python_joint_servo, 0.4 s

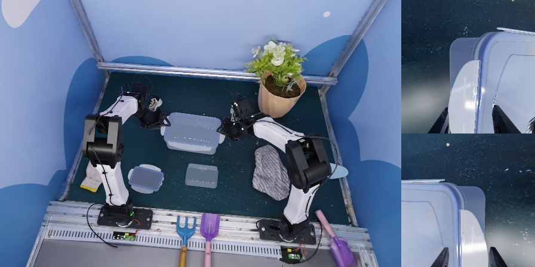R joints 33 107 72 -25 -15 41, 373 -46 90, 30 46 -84, -7 -86 -50, 37. L joints -1 109 77 -45 32 0, 383 208 88, 15 -53 -83, -1 -85 53, 40. Camera -192 21 987, 52 2 -85, 8 -100 2
right.servo_j([0.578, 1.865, 1.257, -0.432, -0.269, 0.713])
right.gripper.move(0.037)
left.servo_j([-0.011, 1.895, 1.339, -0.788, 0.565, -0.008])
left.gripper.move(0.040)

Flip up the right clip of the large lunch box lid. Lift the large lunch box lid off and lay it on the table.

right.servo_j([0.614, 1.891, 1.340, -0.561, -0.172, 0.685])
right.gripper.move(0.035)
left.servo_j([-0.062, 1.858, 1.338, -0.799, 0.407, -0.016])
left.gripper.move(0.035)
